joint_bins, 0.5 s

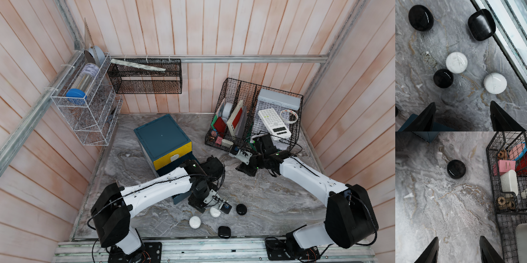R joints 20 84 56 -29 -16 -39, 326 -134 108, 38 44 -81, 87 -47 15, 50. L joints -57 92 73 -62 9 69, 153 27 116, -5 -22 -97, -80 59 -9, 67. Camera -111 66 888, 63 -1 -78, -2 -100 0

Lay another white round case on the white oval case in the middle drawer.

128 128 128 128 128 127 128 127 156 144 127 129 147 177
